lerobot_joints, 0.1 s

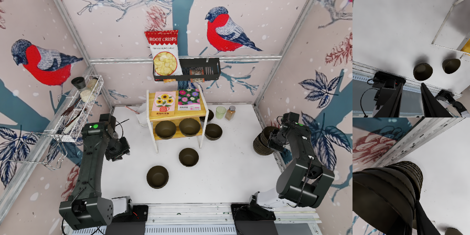R joints -26 87 71 -57 1 94, 296 -454 157, 26 -15 -95, -82 48 -30, 12. L joints 7 74 81 -91 8 -23, 210 307 230, 11 -12 -99, 49 -86 16, 35. Camera -119 51 897, 64 1 -77, -1 -100 -2
{"right_j1.pos": -26.0, "right_j2.pos": 86.9, "right_j3.pos": 71.2, "right_j4.pos": -56.8, "right_j5.pos": 0.6, "right_j6.pos": 93.9, "right_grip.pos": 14, "left_j1.pos": 6.9, "left_j2.pos": 74.1, "left_j3.pos": 80.6, "left_j4.pos": -90.7, "left_j5.pos": 8.1, "left_j6.pos": -23.0, "left_grip.pos": 38}

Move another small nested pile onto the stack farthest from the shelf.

{"right_j1.pos": -26.0, "right_j2.pos": 87.5, "right_j3.pos": 69.0, "right_j4.pos": -54.8, "right_j5.pos": -0.8, "right_j6.pos": 93.8, "right_grip.pos": 0, "left_j1.pos": -1.7, "left_j2.pos": 71.9, "left_j3.pos": 78.3, "left_j4.pos": -89.5, "left_j5.pos": 11.3, "left_j6.pos": -0.1, "left_grip.pos": 39}
